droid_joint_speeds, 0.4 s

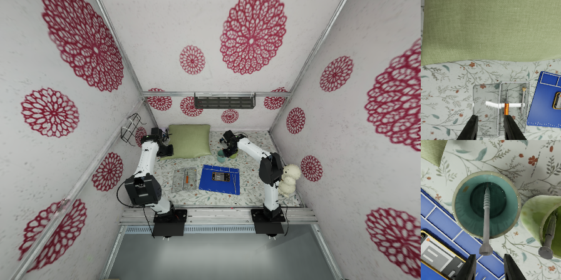R joints 29 118 102 -60 -4 -6, 391 -76 118, 19 15 -97, 59 -81 -1, 29. L joints 10 92 88 -71 11 3, 335 330 207, 30 -15 -94, 7 -98 18, 30. Camera -127 64 887, 66 -1 -75, -1 -100 1

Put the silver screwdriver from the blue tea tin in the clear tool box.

[0.00, 0.01, -0.03, 0.04, 0.00, 0.00, 0.68, 0.00, 0.00, 0.00, 0.00, 0.00, 0.00, 0.67]
